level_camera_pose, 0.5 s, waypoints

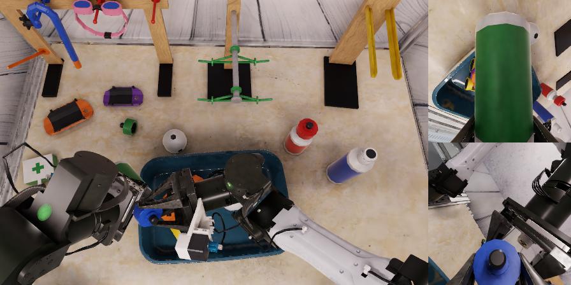R -114 525 56, -96 2 -27, -16 -84 51, 46. L -149 542 82, 28 90 34, 46 -44 77, 58. Camera 754, 0 94 34, 100 0 0
R471631264404502473484416551046 L463636271528590534546456577058

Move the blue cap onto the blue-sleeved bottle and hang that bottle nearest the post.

R474626259405500470484414548031 L459637273522591536544458579041
